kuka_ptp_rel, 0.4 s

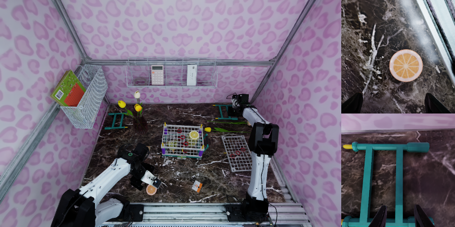R joints -8 139 114 -28 -4 -5, 606 -372 56, 60 -2 -80, -3 -100 0, 34. L joints -24 69 40 -60 17 97, 136 188 68, -12 -28 -95, -87 50 -3, 75. Camera -81 59 886, 63 1 -77, 0 -100 -1

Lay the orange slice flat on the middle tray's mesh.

R: PTP_REL {A1 0.06, A2 0.45, A3 0.26, A4 0.14, A5 0.05, A6 0.07}
R: GRIP(34.8)
L: PTP_REL {A1 -0.55, A2 0.31, A3 -1.90, A4 1.23, A5 0.08, A6 -0.51}
L: GRIP(75.7)
